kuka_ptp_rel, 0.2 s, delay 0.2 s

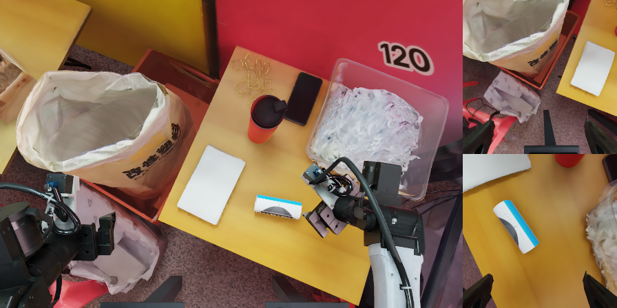R joints -9 89 78 -69 -18 -52, 313 -219 175, 23 28 -93, 70 -71 -4, 92. L joints 12 77 98 -84 6 12, 276 261 313, 47 0 -88, -2 -100 -1, 92. Camera 271 -10 912, 21 0 -98, 0 -100 0

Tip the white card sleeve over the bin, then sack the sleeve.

R: PTP_REL {A1 0.80, A2 2.01, A3 -3.17, A4 2.56, A5 -2.34, A6 -7.59}
